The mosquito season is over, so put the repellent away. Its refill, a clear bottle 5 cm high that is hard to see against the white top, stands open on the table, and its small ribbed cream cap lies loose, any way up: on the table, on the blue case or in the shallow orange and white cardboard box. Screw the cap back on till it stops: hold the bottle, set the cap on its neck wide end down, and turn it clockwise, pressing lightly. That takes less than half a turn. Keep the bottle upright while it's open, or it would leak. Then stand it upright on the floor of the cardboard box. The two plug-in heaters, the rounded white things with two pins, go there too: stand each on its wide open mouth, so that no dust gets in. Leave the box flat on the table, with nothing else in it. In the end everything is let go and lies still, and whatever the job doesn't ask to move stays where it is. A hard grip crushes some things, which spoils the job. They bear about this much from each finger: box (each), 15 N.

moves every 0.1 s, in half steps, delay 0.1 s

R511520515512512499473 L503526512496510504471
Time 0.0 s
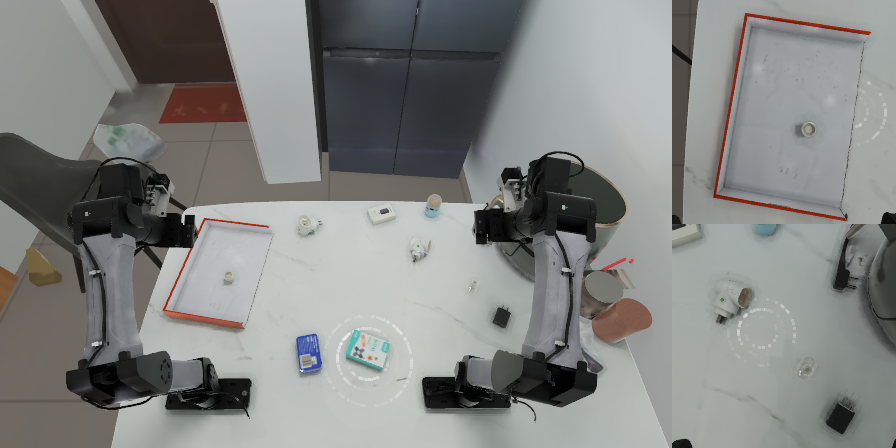C556 R582671358500588547600501499092 L405671358499589546600501500092

R523540530522526496473 L506554524491522509471
R526576526526536496486 L511596533481532512485
R528584522534544495500 L518620541475542514500
R525596516534546495500 L522638542471546517500
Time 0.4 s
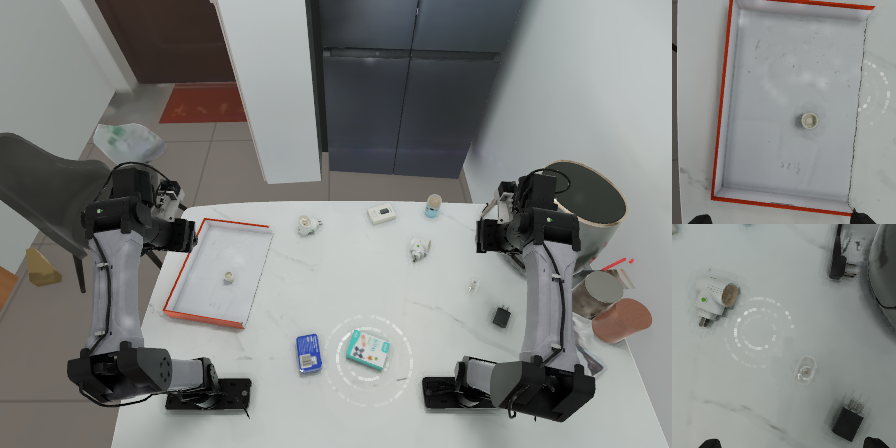C556 R583685358505588547599500490066 L406682359502593538600502492064

R526600518536546495500 L520642542471546517500
R526602520534546495500 L520640540471544515500
R526604518532544495500 L519638538471544515500
R522590516528538496500 L519626530471540513500
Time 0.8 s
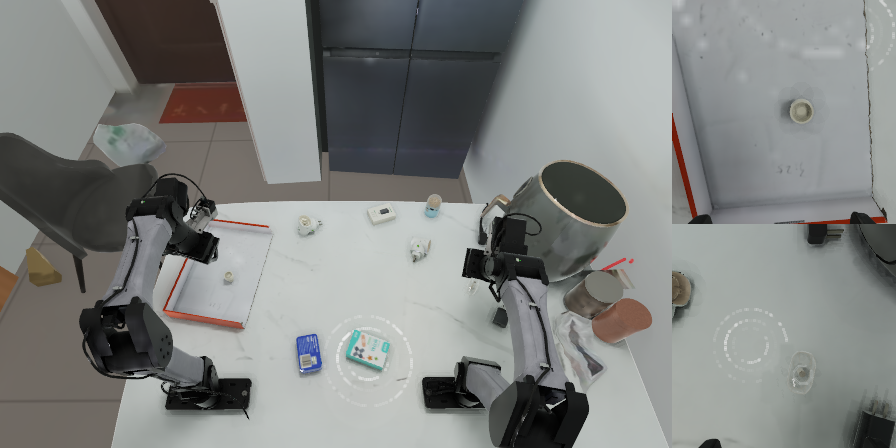C556 R585710354515586548596499471066 L410706364504598517595502470064

R519580512526534496500 L518614523473536510500
R513556509518524496500 L513584513479526508500
R508544499512516497500 L512564503480518506500
R507514507512510497500 L508536497488512505500
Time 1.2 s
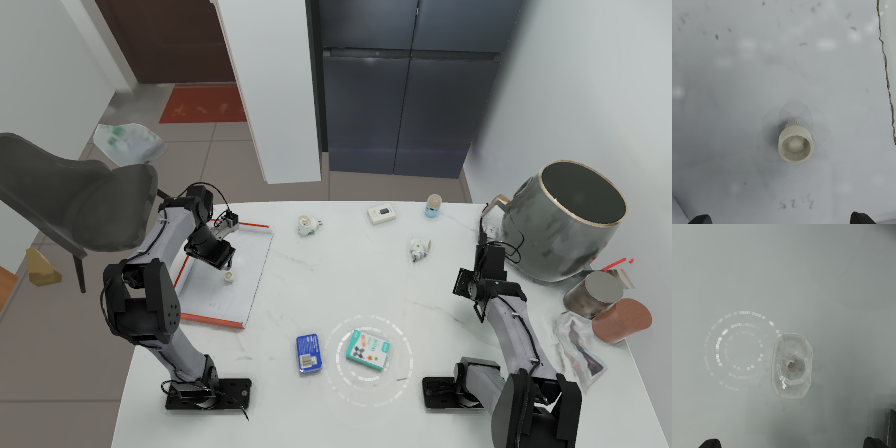C556 R586728351522586546591498459066 L413724367502600503590500455064

R505498512512508497500 L505520492492508503500
R505486516512506497500 L501510492494506503500
R505486514510504497500 L501508490494506503500
R505488510508504499500 L501506488494506503500
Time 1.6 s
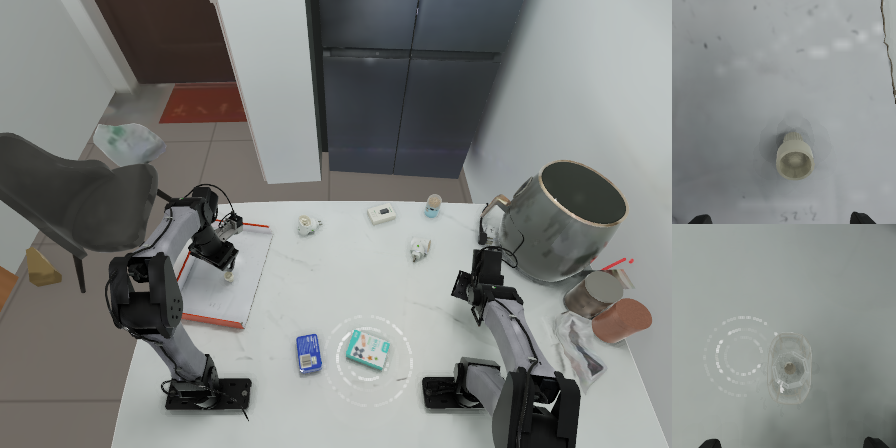C556 R586731351524585547590499457066 L414726368502600501588499453064

R505490508506504499500 L501506488494504503500
R503490506506504499500 L501506488494504503500
R502492504 L501504490494502501500
R502492504 L501504492
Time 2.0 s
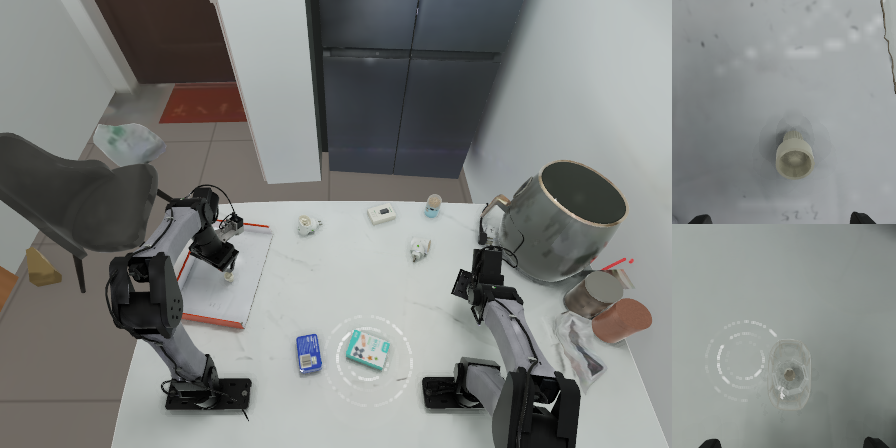C556 R586730352525584549589499455066 L414727368501600501588500452064

R500494502 L501504492
L501502492
L499500492
L501500494
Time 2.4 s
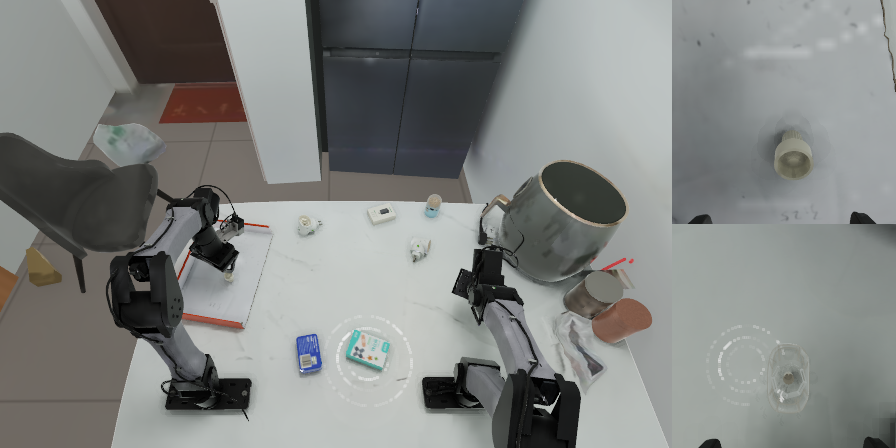C556 R587729352525583550589500455066 L414727367501600500587499452064

L500500496
hold
hold
hold
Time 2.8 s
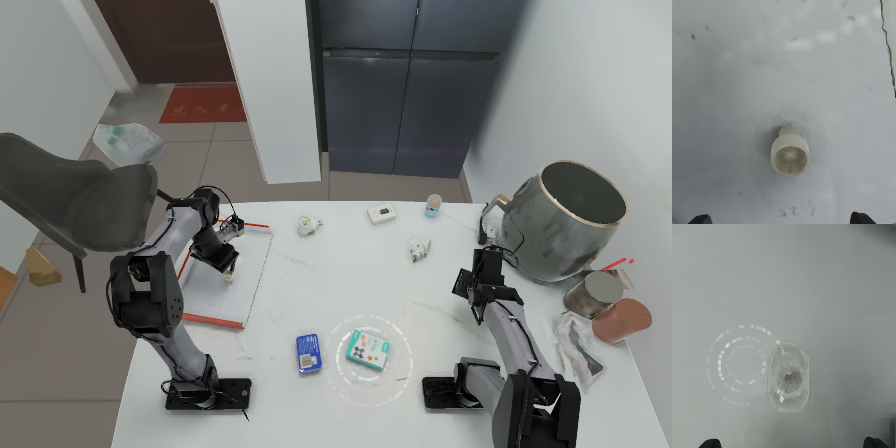C556 R587729352525583550589500455066 L414727367501600498587499452064

hold
R506508526506496497500 L503524512506500499500
R515516551514494497500 L506546522510500501500
R521536554510496497500 L508562519510500501500
R520554544504496500500 L506564520510500501500
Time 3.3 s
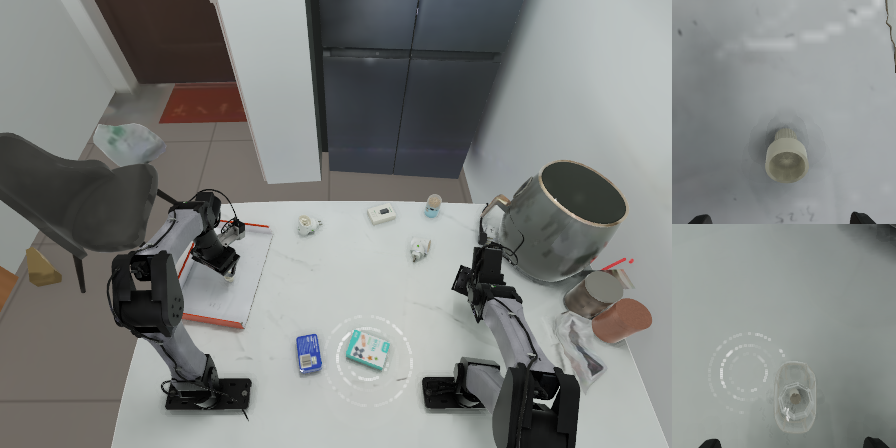C556 R587729355526581552589501455066 L414730366501600497587498451064

R517554533 L501550516508500501500
R512548525502494502500 L499540512506498499500
R507544513498494502500 L499524516506498499500
R503544506494494503500 L499512516508498499500
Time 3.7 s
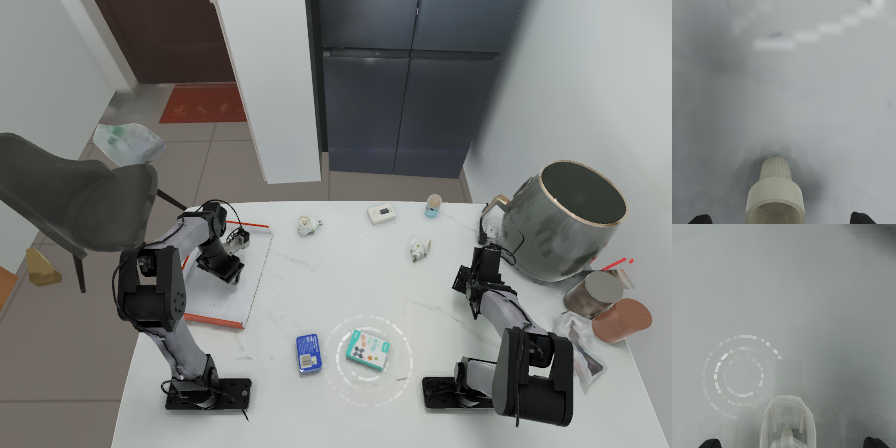C556 R591738359527581551589499454066 L415740364501600495587497450064

R500536502494494503500 L500502518508498501500
R498526498494494503500 L499498516508498501500
R498514496496496502500 L499496514508498501500
R497510494496496502500 L501496514508498499500
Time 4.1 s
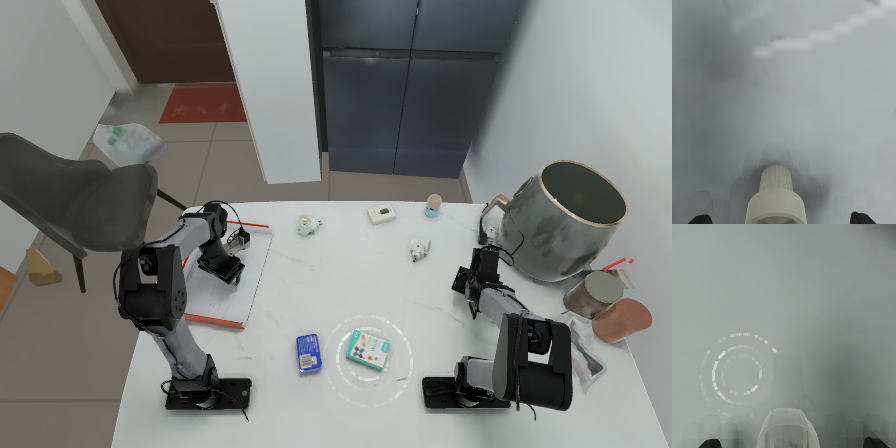C556 R591741360527582550589499454066 L415741364501600495587497450064

R497512494496496502500 L501496514508498499500
R495512494496496504500 L501498514508498499500
R495512494496494504500 L499496514508498501500
R495512494496494504500 L499498514508498501500
R497512494496496504500 L499498512506498499500
R497510494496496502500 L501498510
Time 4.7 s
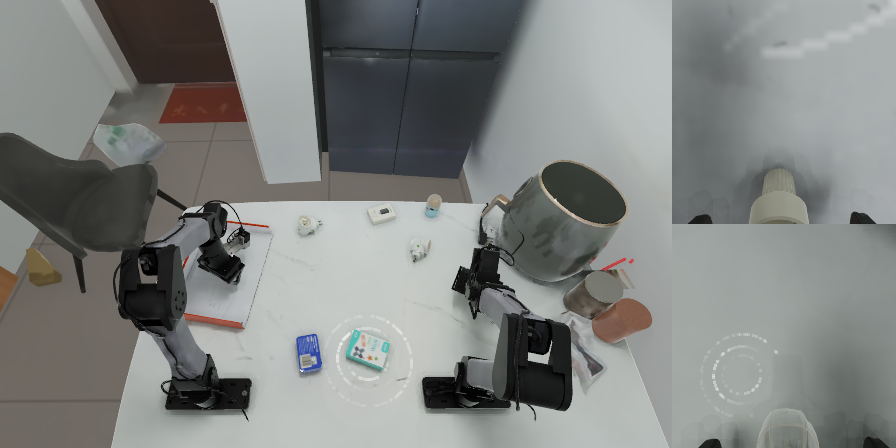C556 R591741360527582551589499454066 L415741365501600496587498450064

R495510494 L501496506
R496508496 L500496504
R498506496 L500496502
R500504500
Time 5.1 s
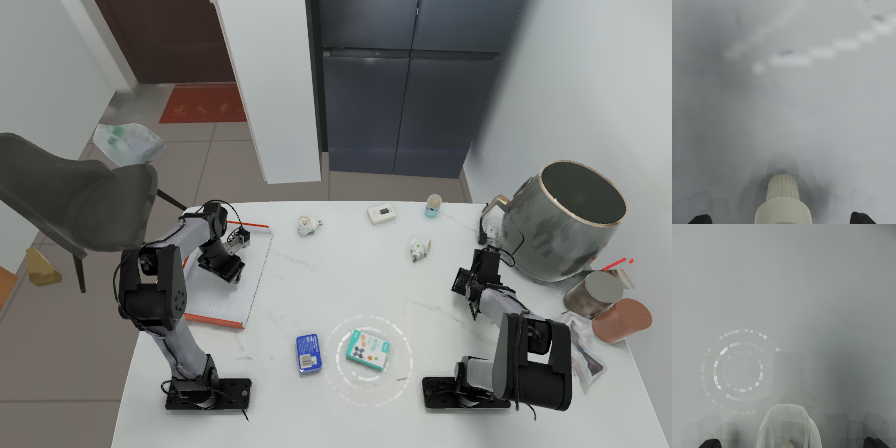C556 R591742360525583550590499456066 L415741366501600498587498451064

L500496502
hold
hold
hold
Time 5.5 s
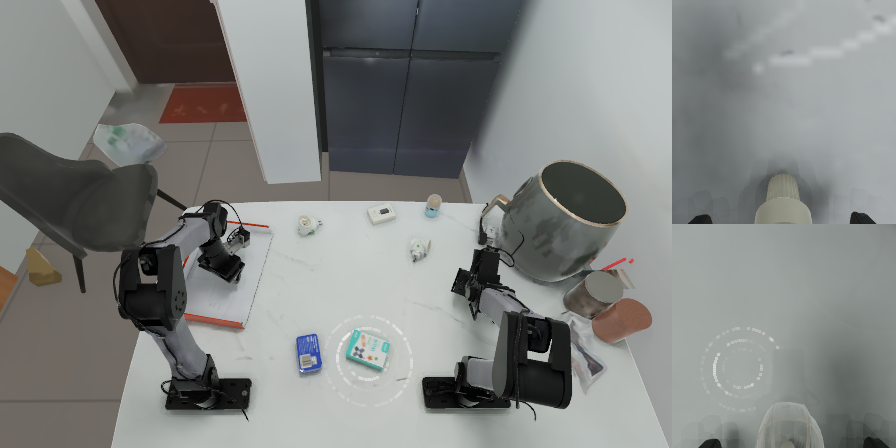C556 R591743359525583549590499456066 L415741366501600498587498451064

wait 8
R500498500500500500460 L500498502502500502460
R500498500500500500460 L500498502502500500460
R500498500500500500460 L500498502502500500460
R500500500500500500472 L500498502502500500475
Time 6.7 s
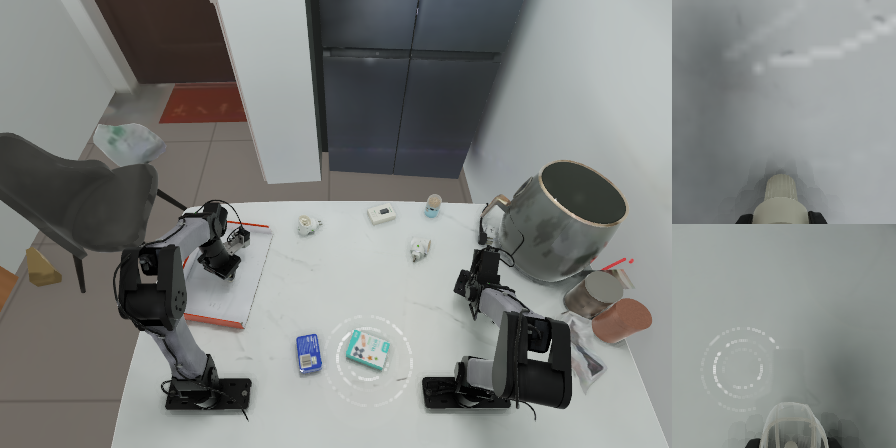C556 R591743359525583549590499456027 L415741366501600498587498451025

R500500500500500500474 L500498502502500500477
R500500500500500500474 L500498502502500500477
R500498500500500500474 L500498502502500500477
R489478491494492503490 L501468508508500503490
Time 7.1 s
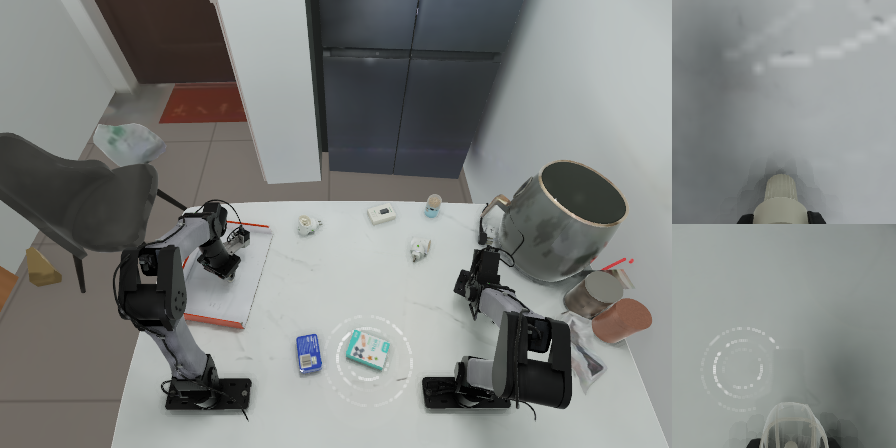C556 R591743359525583549590499456027 L415740366501600498587499451024

R476456482488484503490 L501436516517498507490
R435444494494452503490 L538408521555506511490
R397438515504424500490 L574392520592514516490
R365462516506404501490 L604400493610522520490
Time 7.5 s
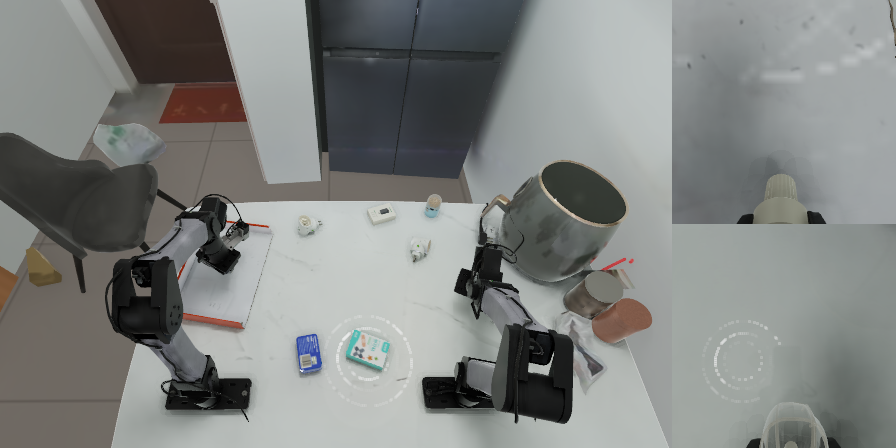C556 R587738359520584551594499465027 L418731368497599515586510450024

R353478513504396502490 L607410485616520520490
R352484509504396502490 L605416489618516516490
R352484507506394501490 L605412487619514512490
R352486507506394501490 L599420485607514507490
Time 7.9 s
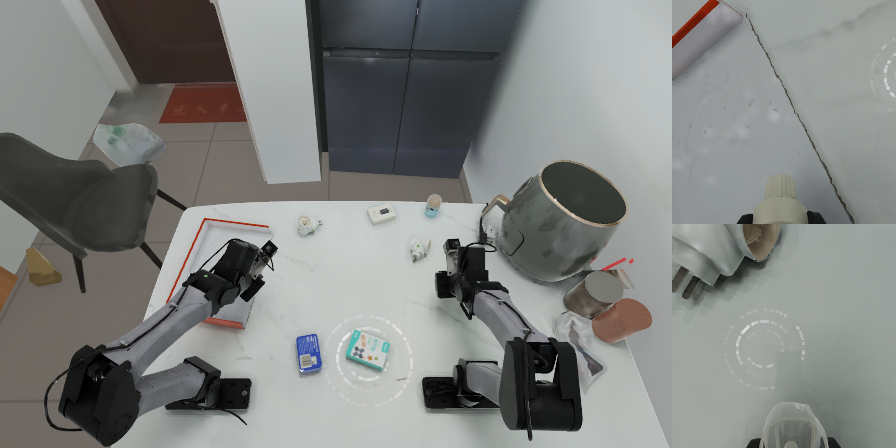C556 R566736360492583555599500514027 L439719358499576565570547446024

R352486507504394502490 L589428484593512504490
R352486505504394504490 L563456488564508502490
R354484501504394504490 L545482486540508502490
R357488495502396504490 L518488498524500502490
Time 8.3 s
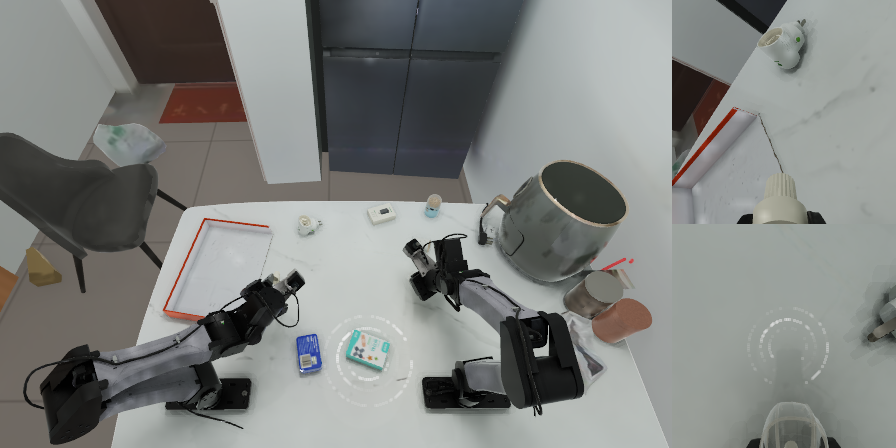C556 R546736361467584543579500561027 L455714351511547588558568456024

R358492488500396504490 L507492505516498501490
R368492488498404504490 L499494510512494501490
R378494487496412504490 L499500508508496501490
R403492490496434504490 L499502506506496501490
